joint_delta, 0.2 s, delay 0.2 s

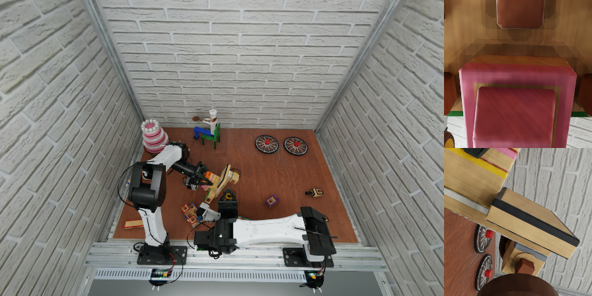R joints 89 109 89 -78 77 3, 173 34 220, 97 -5 -24, 24 9 97, 51. L joints -8 111 80 -85 68 -76, 271 108 160, -30 -90 -33, 94 -23 -24, 31. Camera -115 67 889, 62 0 -79, 1 -100 1

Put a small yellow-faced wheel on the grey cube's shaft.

R481457460610491382459 L500500500500500500469
